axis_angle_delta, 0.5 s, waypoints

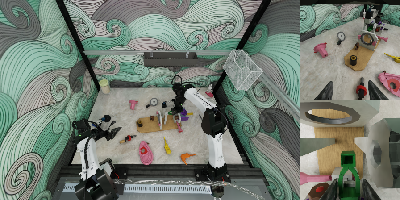R 396 -98 104, -3 25 -97, 99 14 0, 40. L 231 273 193, 65 -67 -36, -71 -70 1, 58. Camera -132 66 861, 65 1 -76, 1 -100 0

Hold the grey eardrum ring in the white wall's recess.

right position: -0.1 -1.0 4.2; rotation: -0.03 0.83 0.55 0.3; gripper: 4.0
left position: 0.0 0.2 0.0; rotation: 0.83 0.38 0.42 0.6; gripper: 5.9
